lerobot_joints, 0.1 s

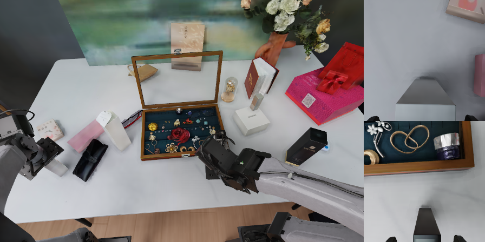R joints 47 72 45 -42 23 45, 223 -130 88, 48 -3 -87, -4 -100 1, 53. L joints 27 80 56 -39 -12 -24, 277 466 113, 28 39 -88, 80 -60 -1, 76. Camera -13 0 696, 58 -3 -82, -7 -100 -2
{"right_j1.pos": 46.5, "right_j2.pos": 72.2, "right_j3.pos": 45.0, "right_j4.pos": -42.3, "right_j5.pos": 22.6, "right_j6.pos": 44.9, "right_grip.pos": 58, "left_j1.pos": 26.9, "left_j2.pos": 80.4, "left_j3.pos": 56.5, "left_j4.pos": -39.2, "left_j5.pos": -11.9, "left_j6.pos": -23.6, "left_grip.pos": 83}

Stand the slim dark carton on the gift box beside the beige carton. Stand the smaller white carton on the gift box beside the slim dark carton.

{"right_j1.pos": 46.5, "right_j2.pos": 72.3, "right_j3.pos": 45.0, "right_j4.pos": -42.3, "right_j5.pos": 22.5, "right_j6.pos": 44.9, "right_grip.pos": 58, "left_j1.pos": 26.9, "left_j2.pos": 80.4, "left_j3.pos": 56.5, "left_j4.pos": -39.2, "left_j5.pos": -11.8, "left_j6.pos": -23.6, "left_grip.pos": 82}
